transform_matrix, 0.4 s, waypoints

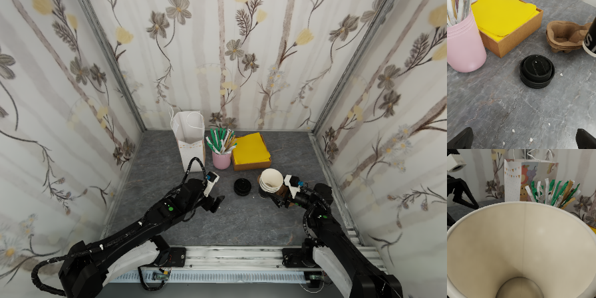R 237 -158 190, 54 84 -11, 84 -54 3, 82. L 226 87 159, 59 -57 -57, -67 -74 4, 93. Camera -128 56 883, 63 -1 -78, 0 -100 1
right matrix: 0.032 0.843 0.536 0.237 0.108 -0.537 0.837 -0.158 0.994 0.031 -0.108 0.190; gripper: 0.082
left matrix: 0.440 -0.673 0.594 0.226 -0.358 -0.739 -0.571 0.087 0.823 0.039 -0.566 0.159; gripper: 0.093

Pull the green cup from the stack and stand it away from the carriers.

right matrix: 0.050 0.966 0.255 0.200 0.125 -0.259 0.958 -0.103 0.991 -0.016 -0.134 0.163; gripper: 0.079
left matrix: 0.373 -0.835 0.404 0.186 -0.555 -0.550 -0.625 0.025 0.744 0.009 -0.669 0.174
